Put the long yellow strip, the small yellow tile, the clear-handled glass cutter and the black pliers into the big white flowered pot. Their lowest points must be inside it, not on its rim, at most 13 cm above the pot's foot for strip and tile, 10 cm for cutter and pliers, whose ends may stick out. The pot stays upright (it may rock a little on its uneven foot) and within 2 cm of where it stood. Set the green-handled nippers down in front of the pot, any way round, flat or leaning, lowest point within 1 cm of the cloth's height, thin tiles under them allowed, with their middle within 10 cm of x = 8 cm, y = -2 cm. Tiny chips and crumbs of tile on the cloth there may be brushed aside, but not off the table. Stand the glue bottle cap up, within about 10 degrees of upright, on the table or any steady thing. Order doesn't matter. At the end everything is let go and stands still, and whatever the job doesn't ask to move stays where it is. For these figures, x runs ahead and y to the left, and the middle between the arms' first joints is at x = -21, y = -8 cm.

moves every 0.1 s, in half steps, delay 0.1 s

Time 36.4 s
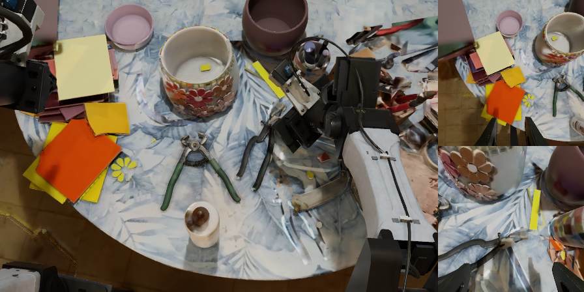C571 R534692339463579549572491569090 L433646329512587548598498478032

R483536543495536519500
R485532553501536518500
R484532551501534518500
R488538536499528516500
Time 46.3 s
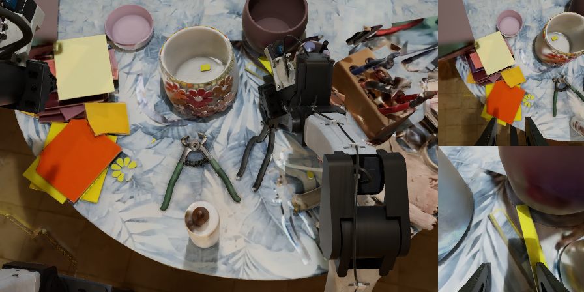C571 R530716362471572563592502540054 L433646329512587548598498478032

R517474503502508500500
R510474500502508500495
R505474495502508500495
R501474492502508500495
R491476485
R485478482
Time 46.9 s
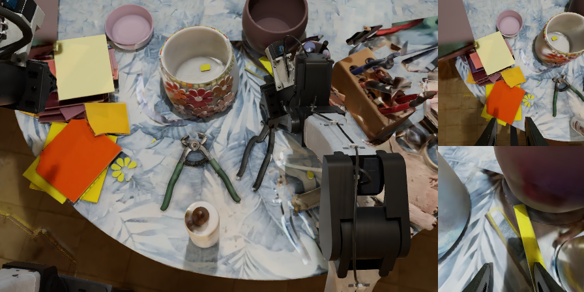C571 R531716361474573564593500537048 L433646329512587548598498478032

R479478481
R481462485
R486446488
R489420494505498505500
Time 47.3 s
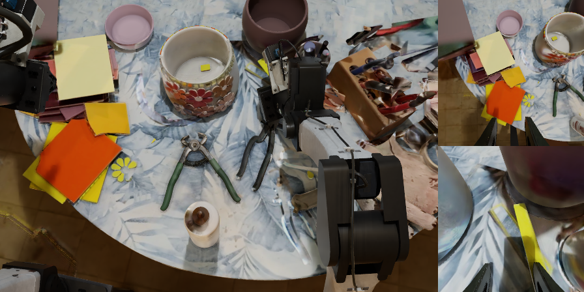C571 R529716359477574563594499535048 L433646329512587548598498478032

R490396502509498505500
R492398512513498504500
R492400524519498505500
R491400534523498504500
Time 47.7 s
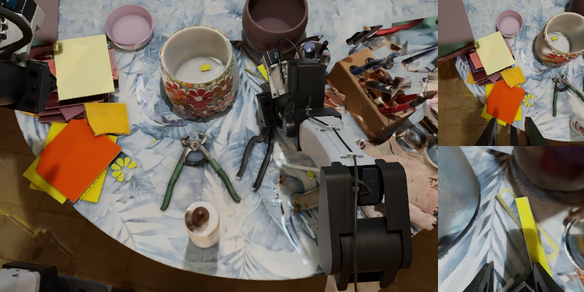C571 R529715354477579557594502535047 L433646329512587548598498478032

R491400534523498506500
R491400534525498506500
R491400534525498506500
R493406532523498504500
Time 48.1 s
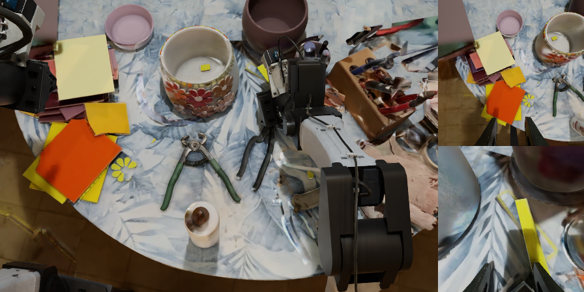C571 R529713355477578558594502535047 L433646329512587548598498478032

R494428523517498503500
R496462511509498503500
R496494501
R497508496
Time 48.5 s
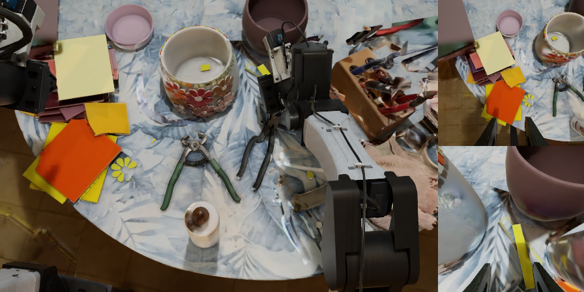C571 R528702359476572565594500535047 L433646329512587548598498478032

R499508496
R499508496
R500508498
R502508498
R502508498
R500508498
R500508498
R502508498
R500508498
R500506498
R502506498
R502506498
R500506498
R500506498
R524518508487508496500
R543528517476516492500
R543520527485516492500
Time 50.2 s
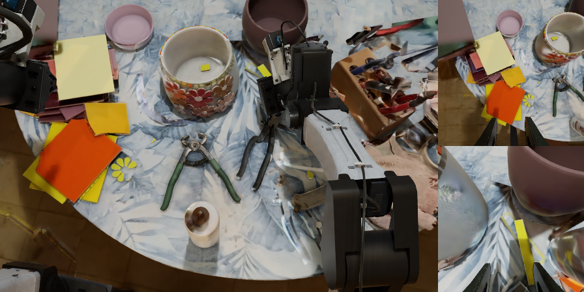C571 R528704358475576560593502535047 L433646329512587548598498478032

R536526524495514493500
R531534515497512494500
R526534512497510496500
R522534513499508496500
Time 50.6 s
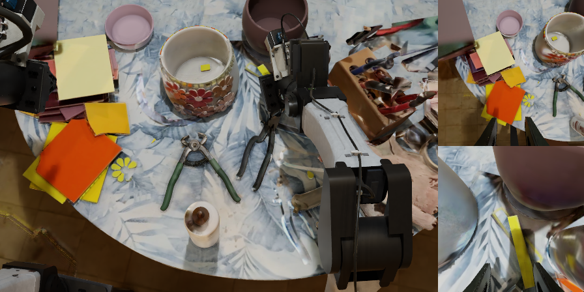C571 R530708359479580556595502532047 L433646329512587548598498478032

R522530511502508498500
R521532507502508498500
R520536501497506496500
R521542494495506497500
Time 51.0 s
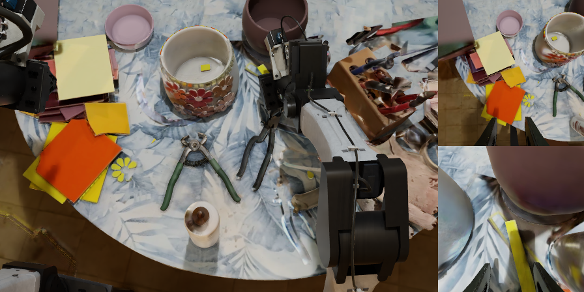C571 R530710362479579558595502531047 L433646329512587548598498478032

R521546492493506497500
R521546492493506497500
R521544492495506497500
R521540492495506497500
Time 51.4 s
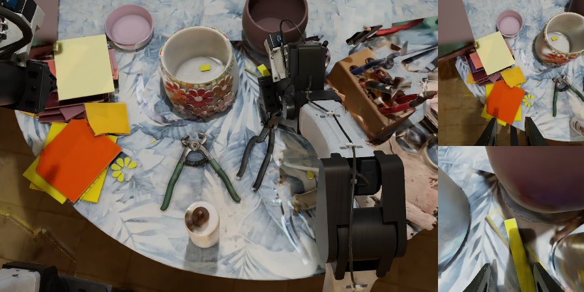C571 R530713362479579558595502531047 L433646329512587548598498478032

R521534490495506497500
R521530492495506497500
R521526492495506497500
R521526492495506497500
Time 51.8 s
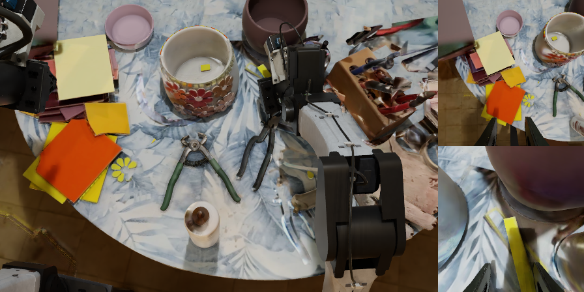C571 R530714362480579558595502531047 L433646329512587548598498478032

R521526492495506497500
R517522493495504497500
R513514496
R506506499
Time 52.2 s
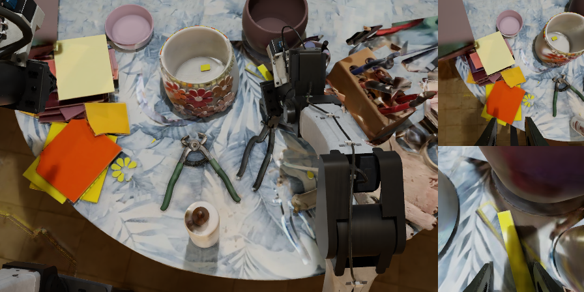C571 R532717361481580557596501529047 L433646329512587548598498478032

R504506499
R502504498
R502504498
R502504498
R502504498
R502504498
R502504498
R502504498
R502504500
R502504498
R502504500
R502504498
R502504498
R502504500
R502504498
R502504500
R502504500
R502504500498500500495
R502504500498500500495
R500504498498500500490
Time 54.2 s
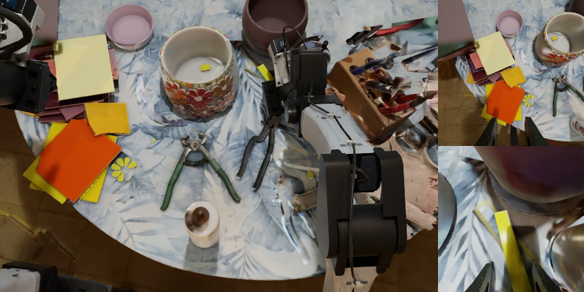C571 R533717361482580558596501529044 L433646329512587548598498478032

R496502499498500500490
R496502499498500500490
R493502497498500500490
R494502499500500500490
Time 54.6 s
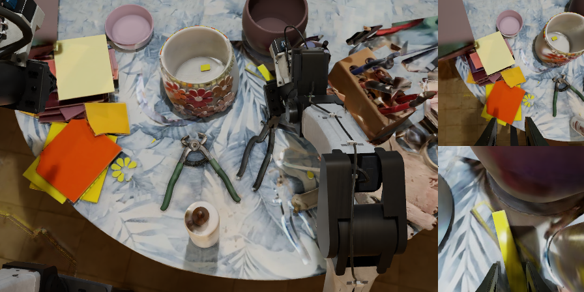C571 R533717361482580558596501529029 L433646329512587548598498478032

R496502499500500500490
R495502497498500500490
R495502497498500500490
R496502499500500500491
